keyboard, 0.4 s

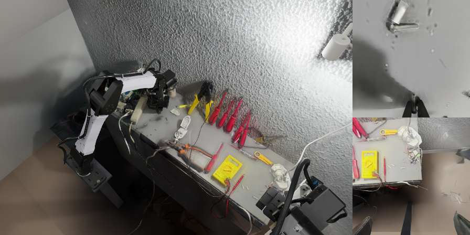R 291 678 135, 29 89 36, 75 3 -66, 92. L -86 973 660, 1 100 -1, 99 -1 -14, 6. Camera 986, 0 84 54, 100 0 0

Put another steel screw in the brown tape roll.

L> d5 r73 w15 e2 x6
